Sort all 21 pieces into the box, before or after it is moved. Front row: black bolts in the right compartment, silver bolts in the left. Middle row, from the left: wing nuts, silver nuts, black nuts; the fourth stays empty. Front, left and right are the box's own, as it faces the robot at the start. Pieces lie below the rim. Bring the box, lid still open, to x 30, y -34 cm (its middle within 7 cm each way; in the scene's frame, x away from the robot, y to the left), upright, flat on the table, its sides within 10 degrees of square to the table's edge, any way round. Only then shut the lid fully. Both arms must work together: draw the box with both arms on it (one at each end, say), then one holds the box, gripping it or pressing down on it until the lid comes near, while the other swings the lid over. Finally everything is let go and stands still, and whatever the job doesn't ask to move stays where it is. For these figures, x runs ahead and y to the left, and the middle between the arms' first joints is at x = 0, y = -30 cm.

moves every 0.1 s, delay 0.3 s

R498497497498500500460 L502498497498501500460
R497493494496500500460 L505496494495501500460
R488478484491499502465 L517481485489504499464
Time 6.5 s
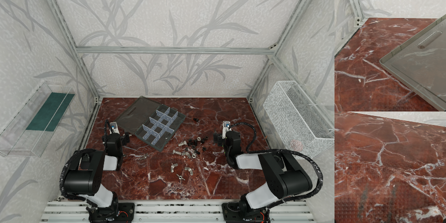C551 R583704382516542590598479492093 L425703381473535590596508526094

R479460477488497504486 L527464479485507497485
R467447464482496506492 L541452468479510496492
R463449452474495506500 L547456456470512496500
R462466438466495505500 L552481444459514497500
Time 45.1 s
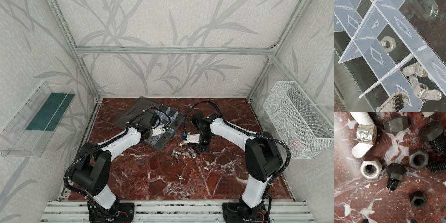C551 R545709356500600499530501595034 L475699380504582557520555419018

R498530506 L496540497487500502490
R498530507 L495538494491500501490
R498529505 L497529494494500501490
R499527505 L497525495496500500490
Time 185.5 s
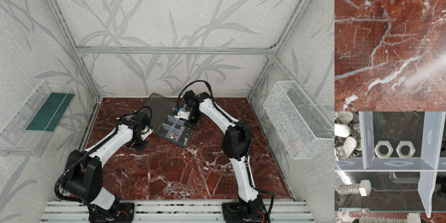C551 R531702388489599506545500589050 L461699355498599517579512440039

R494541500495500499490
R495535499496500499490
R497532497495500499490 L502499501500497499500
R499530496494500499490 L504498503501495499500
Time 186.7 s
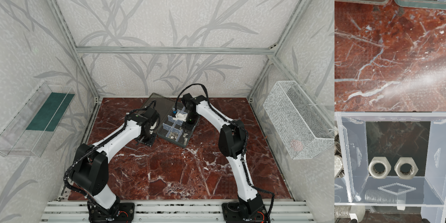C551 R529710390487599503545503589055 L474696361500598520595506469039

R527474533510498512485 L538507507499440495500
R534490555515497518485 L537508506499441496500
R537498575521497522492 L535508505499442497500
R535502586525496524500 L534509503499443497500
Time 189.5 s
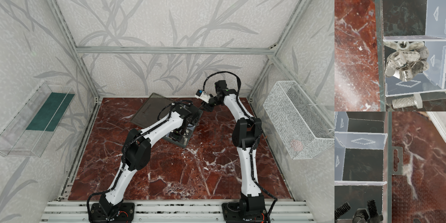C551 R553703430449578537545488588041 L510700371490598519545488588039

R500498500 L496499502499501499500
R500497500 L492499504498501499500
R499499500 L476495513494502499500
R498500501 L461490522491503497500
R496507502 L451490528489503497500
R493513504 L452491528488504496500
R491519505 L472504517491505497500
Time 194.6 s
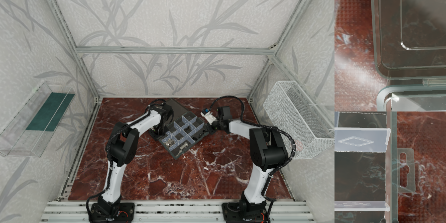C551 R560715398466578552579493561004 L486715376496600506580499560003

R496493453498518506500 L491494497501518502500
R496493453499518505500 L492494497501518501500
R495493454499518505500 L494494498502518501500
R495493454500518504500 L496494498502518501500
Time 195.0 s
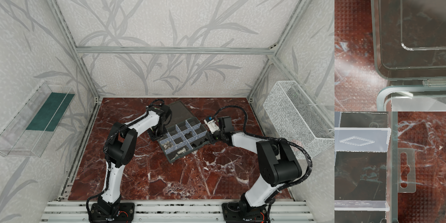C551 R561715382475579556589496546004 L485715375497600506590500544003

R495493454500518504500 L498494499502518501500
R495493454500519504500 L500493499502519501500
R495493456500518503500 L501493499503518501500
R495493458500518503500 L503493499503518501500
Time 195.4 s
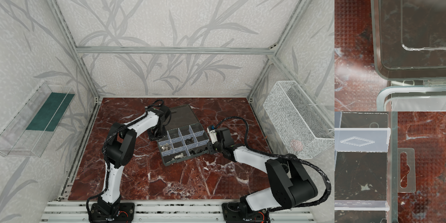C551 R561715367485579560596497528003 L484715374499600506597500526003

R497494465500516502500 L503495500503515500500
R498496471500514502500 L504496501504513500500
R500497482501510501500 L503498502504508500500
R502498490500508501500 L502499502504506500500
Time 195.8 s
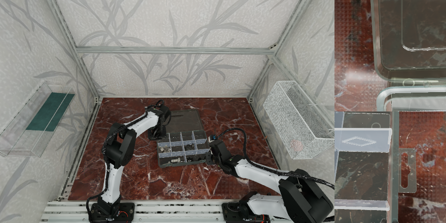C551 R558715352494579562599498512004 L485715374500600505600500508003

R502498495500505501500 L501499503504503500500
R502498497500504500500 L501499503504503500500
R502498498 L501499503504503501500
R502498498 L501499503504502501500
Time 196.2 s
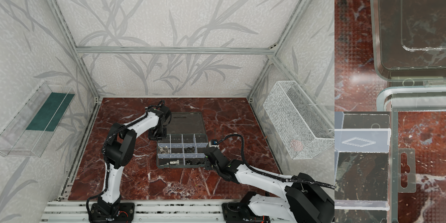C551 R557715346499578562600499503003 L486715373501600505600499501003

R502498498 L500499503504502500500
R502498498 L500499503503502501500
R502498499 L500499503503502501500
R502498499 L500499503
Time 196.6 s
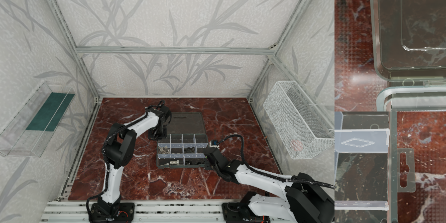C551 R557715346499578563600500502003 L486715373501600505600499500003

R502498499 L500499503
R502498500 L500499503
R502498500 L500499503
R502498501 L499499503
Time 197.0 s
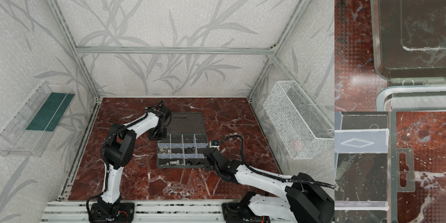C551 R557715346500578563600500501003 L486715373501600506600499500003

R501498501 L499499503
R501498501 L499499503
R501498502 L499499503
R501498502 L498499503
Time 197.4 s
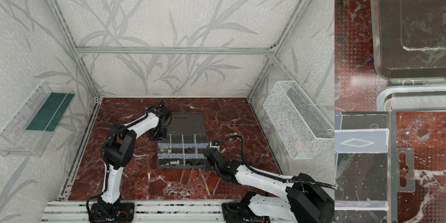C551 R558715345500578562600500500003 L486715373501600507600499499003

R500498502 L498499503
R500498502 L498499502501501501523
R500499501 L498499502501501501523
R500499502 L499499500500499500515
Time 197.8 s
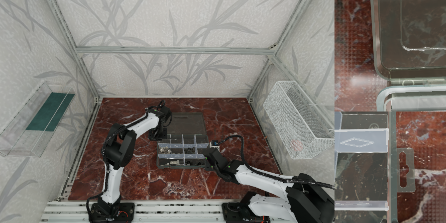C551 R558715345500579562600499500003 L486715373501600507600499499003

R499499502 L499499494497497499500
R499499502 L500499492495496498500
R498499502 L500499492495496498500
R498499502 L501499492496497498500
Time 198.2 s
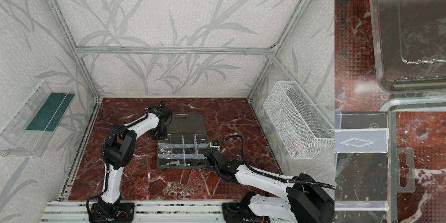C551 R558715345501579562600499500003 L486715376499599512600501495025

R498499502 L502499493497497498500
R499499502 L503481498499498496500
R499499502 L504464501501499494500
R499499502 L507439516507498479540
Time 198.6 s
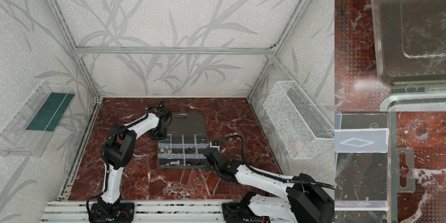C551 R558715345501579562600499500003 L486715374500600509600501496025

R498499501 L508418530512495464540
R498499501 L503426541513492447540
R499499502 L504443547513493435521
R500499502 L508477548509496430512
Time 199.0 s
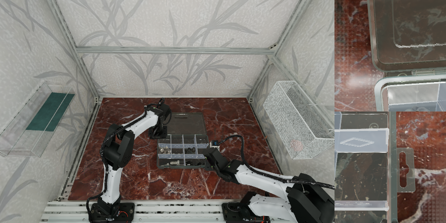C551 R558715345501579562600499500003 L487708374509599507600492500054

R499499502 L513500547506499428500
L519512542507501439500
L519517535509503451500
L517511523511505469500
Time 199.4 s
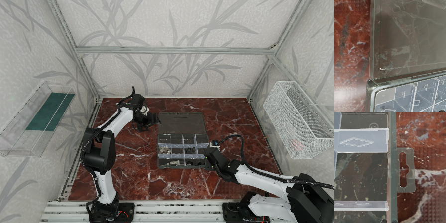C551 R558715345501579562600499501003 L481697387557579520578440515084

L514504517513505481500
L510498513513504488500
L507501509511504492500
L505505506508503495500
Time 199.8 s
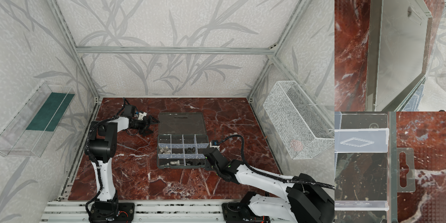C551 R558715345501579562600499501003 L483710394584550522546414522084

L504506504506503496500
L510503504506503497500
L515500506506503497500
L523495510507502497500
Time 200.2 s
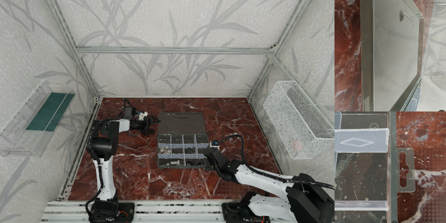C551 R558715345501579562600499501003 L484711396586545523542411517084

L530490515508502497500
L529490516508502497500
L523490517509501498500
L516490520507500498500
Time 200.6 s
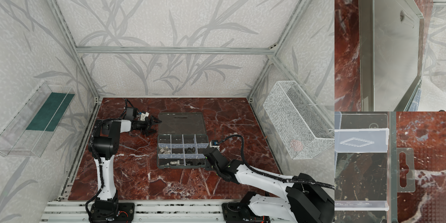C551 R558715345501579562600499501003 L487712396587544523541410516084

L512489522505500497500
L511485536505501495500
L512479547507502492500
L510466559509505489500
